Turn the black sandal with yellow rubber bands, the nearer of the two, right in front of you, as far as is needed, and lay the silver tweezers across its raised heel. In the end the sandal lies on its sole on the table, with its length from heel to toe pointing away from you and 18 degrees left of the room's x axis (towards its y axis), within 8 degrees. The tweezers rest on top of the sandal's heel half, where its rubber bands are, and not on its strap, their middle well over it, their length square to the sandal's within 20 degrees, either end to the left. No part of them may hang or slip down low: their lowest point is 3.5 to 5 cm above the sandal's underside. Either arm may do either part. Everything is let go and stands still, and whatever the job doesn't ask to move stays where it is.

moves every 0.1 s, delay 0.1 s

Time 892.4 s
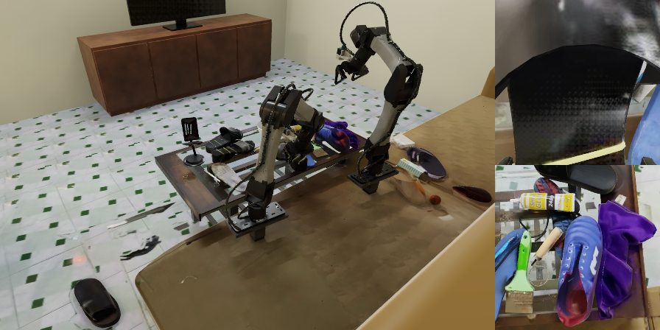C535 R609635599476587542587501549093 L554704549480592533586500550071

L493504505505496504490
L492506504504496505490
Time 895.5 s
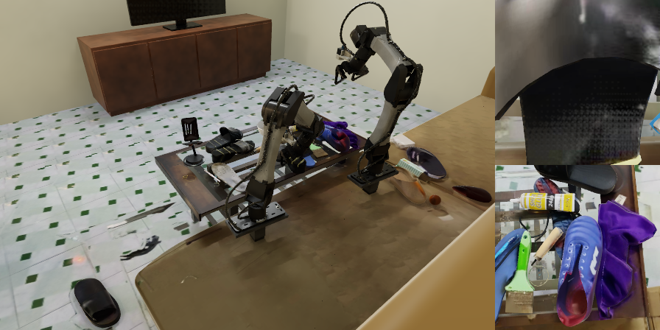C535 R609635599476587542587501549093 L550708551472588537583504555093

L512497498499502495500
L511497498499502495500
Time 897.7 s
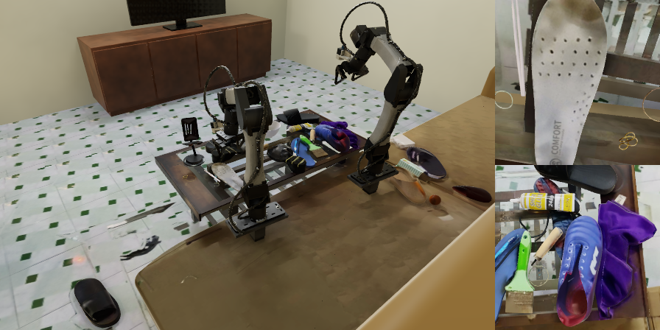C535 R609635599476587542587501549093 L483685534491600505574503567093

L471515498497505494500
L475514500499504495500
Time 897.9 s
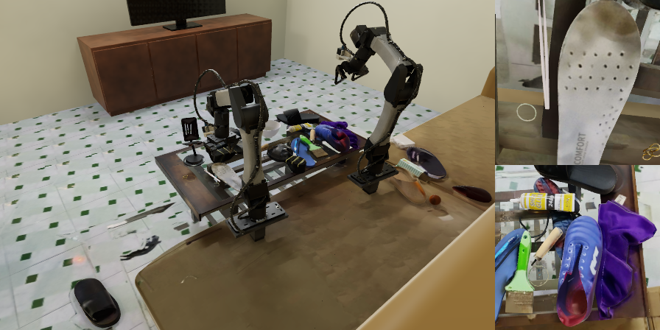C535 R609635599476587542587501549093 L476689532495600500574504567093

L480512504501503496500
L481511506502503497500
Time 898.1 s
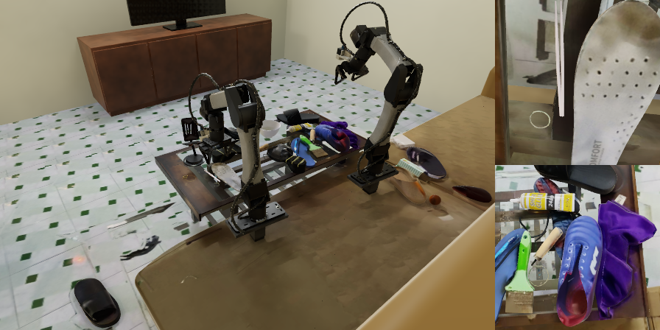C535 R609635599476587542587501549093 L473692530498600497575504566093

L484509508503502499500
L485507509504502500500
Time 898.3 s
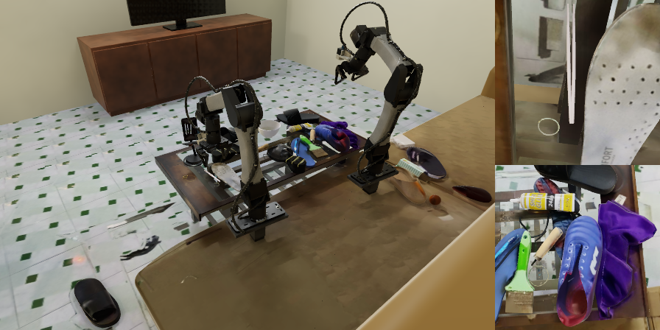C535 R609635599476587542587501549093 L470694529499600496576503565093

L489503510505501500500
L492501509504501500500
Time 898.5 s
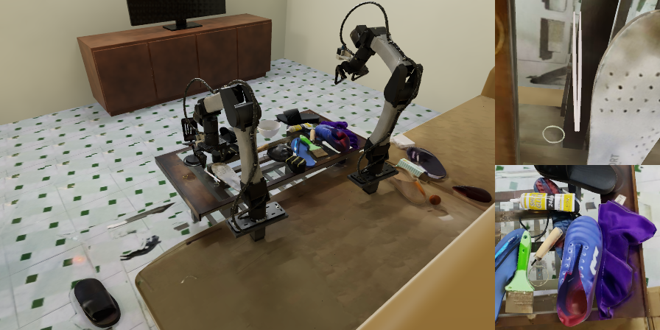C535 R609635599476587542587501549093 L468695529499600496576503565093

L496500509504500500500
L497500509504500500500
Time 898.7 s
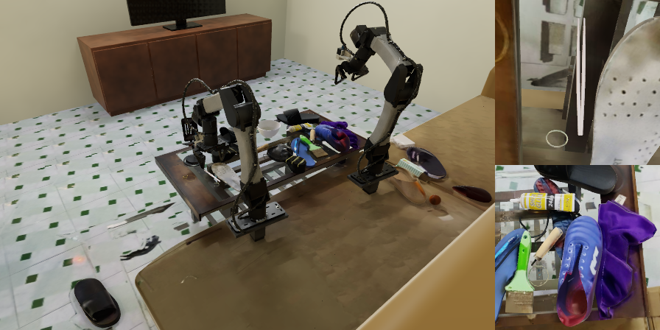C535 R609635599476587542587501549093 L468695529499600497577503564093

L497500508503500500500
L498500508503500500500
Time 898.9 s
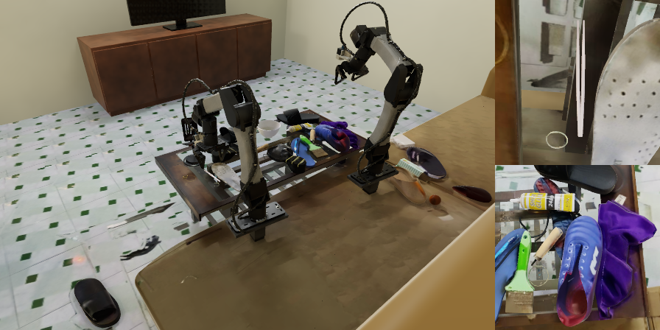C535 R609635599476587542587501549093 L467695530499600497577503564093

L498500506
L498499505
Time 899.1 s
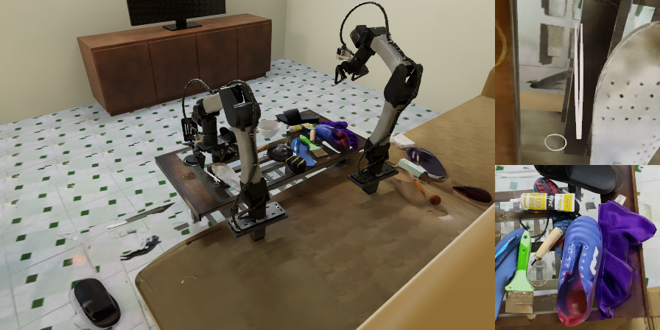C535 R609635599476587542587501549093 L467696530499600498577502564093

L498498504
L499498503
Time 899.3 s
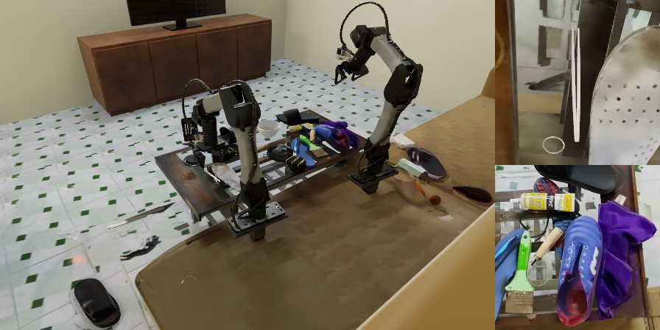C535 R609635599476587542587501549093 L467696531499600499577501564093

L499499501
hold
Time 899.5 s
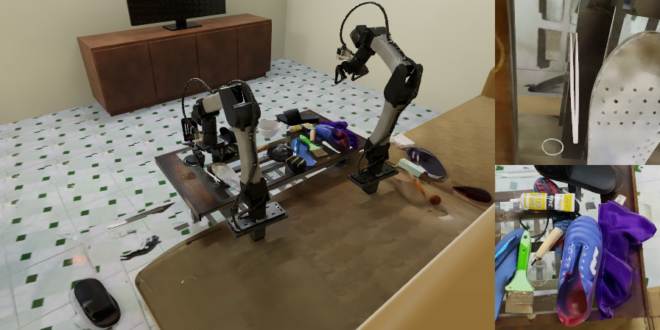C535 R609635599476587542587501549093 L467695532499600500577501564093

hold
hold
L501508495500500500460
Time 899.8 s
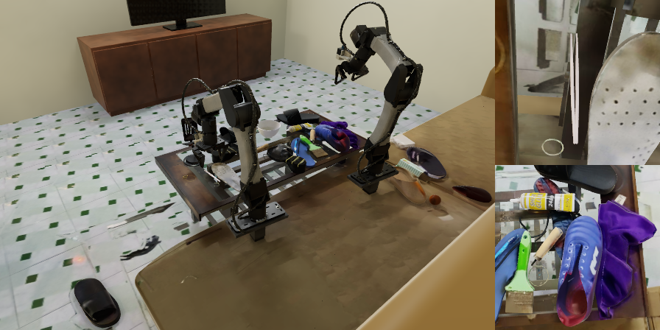C535 R609635599476587542587501549093 L467695532499600500577501564093

L502516491500500499460
L504523489499500499460
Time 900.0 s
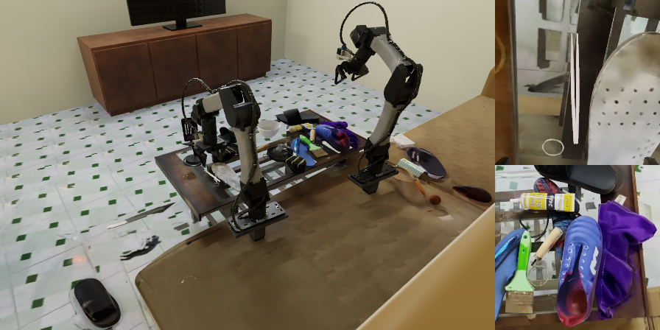C535 R609635599476587542587501549093 L467696531499600500577501564064

L505524489499500499465
L504521494500501500475
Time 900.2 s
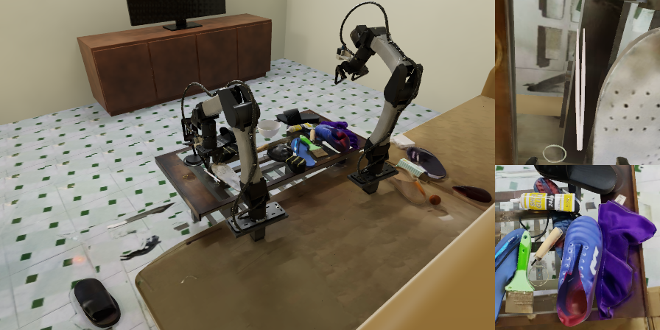C535 R609635599476587542587501549093 L467699529500600499576501565035

L502520496501501501492
L501518498
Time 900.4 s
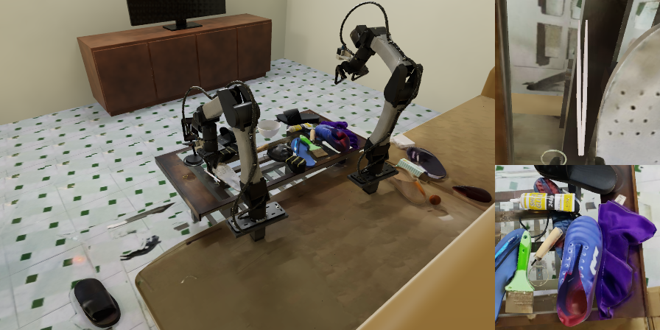C535 R609635599476587542587501549093 L468702529500600499576501564019

L502517497
L501515497
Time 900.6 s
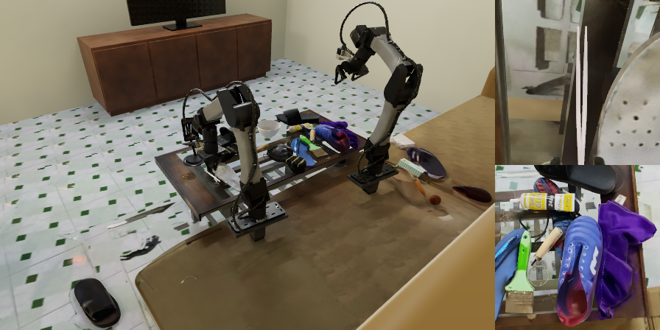C535 R609635599476587542587501549093 L467704529499600500577501564019

L502515496
L502511496
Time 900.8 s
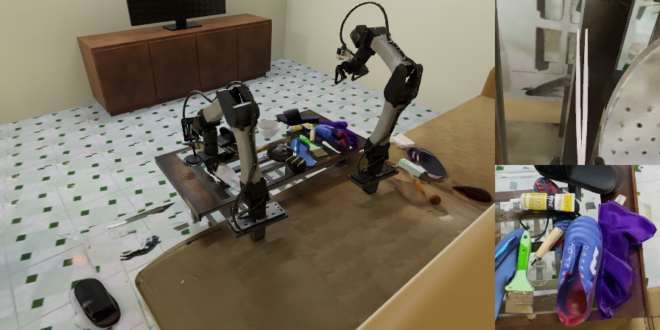C535 R609635599476587542587501549093 L467706529499600500577501564019

L503509495
L504506495
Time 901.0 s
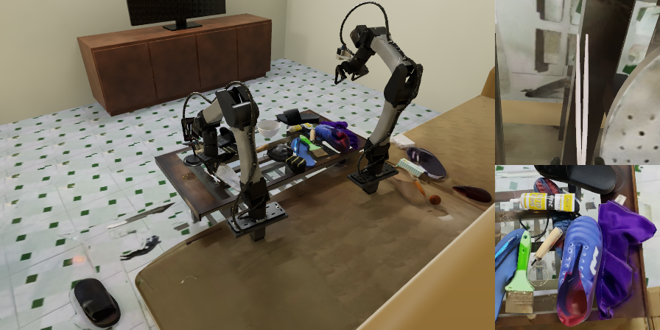C535 R609635599476587542587501549093 L467707529498600501577501564019

L504506494
L504506493
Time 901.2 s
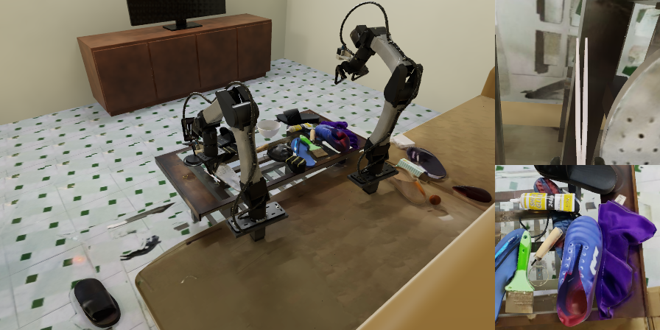C535 R609635599476587542587501549093 L467707530498600501577501564019

L505506493
L504504494
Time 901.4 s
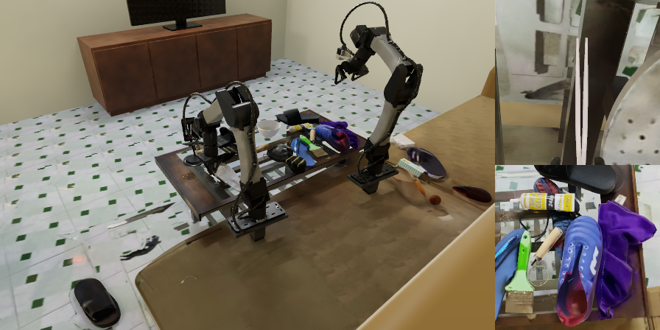C535 R609635599476587542587501549093 L467708529498600501577501564019

L502502497
hold
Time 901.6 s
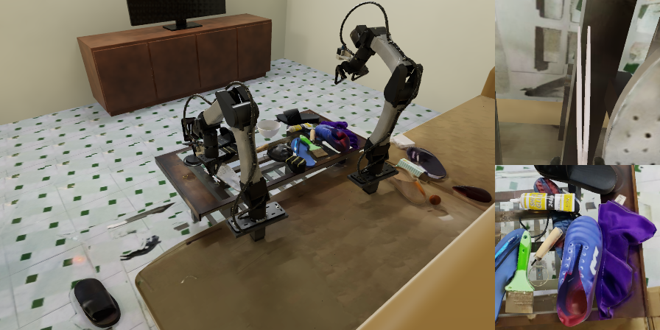C535 R609635599476587542587501549093 L468708528499600500577501564019

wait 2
L500502500
L500505500
L500507500
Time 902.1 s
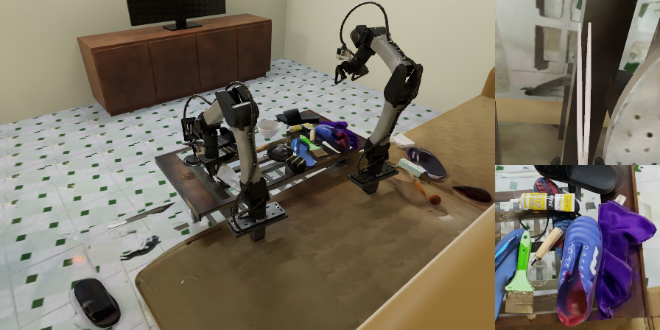C535 R609635599476587542587501549093 L468709528499600500577501564019

L500508500
L499508501
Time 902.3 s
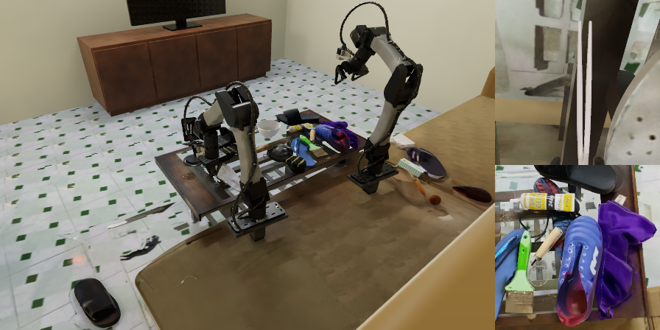C535 R609635599476587542587501549093 L468710528499600500577501564019

L499508501
L499507501
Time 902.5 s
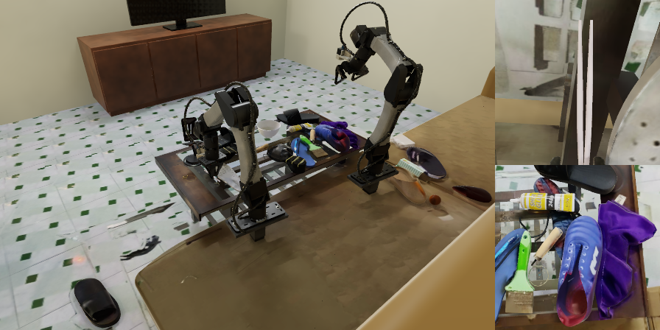C535 R609635599476587542587501549093 L468711528499600499577501564019

L499506501
L499504501
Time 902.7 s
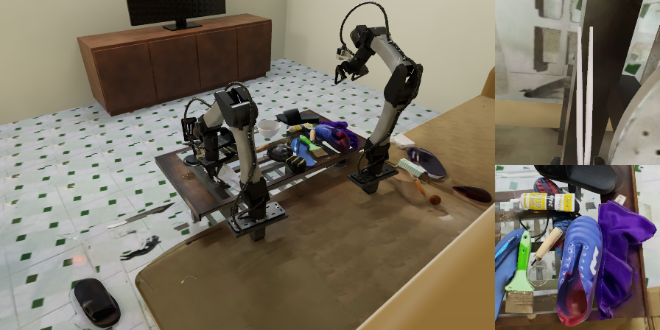C535 R609635599476587542587501549093 L468712528499600500577501564019

L500503500
L500503499
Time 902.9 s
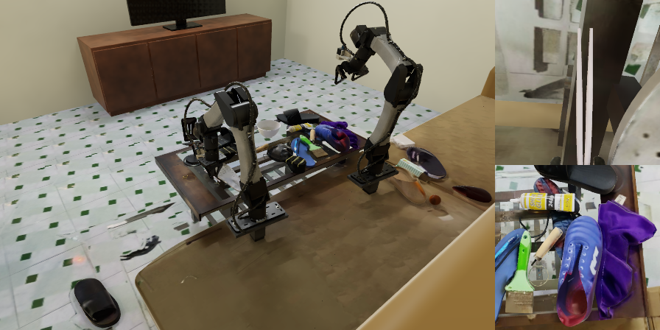C535 R609635599476587542587501549093 L468712528499600500577501564019

L500503499
L500503499
L500503499
L500503499
L500503499
L500503499
L501503499
L500503499
L501503499
L501503499
L501503499499499499482
L501503499499500499482
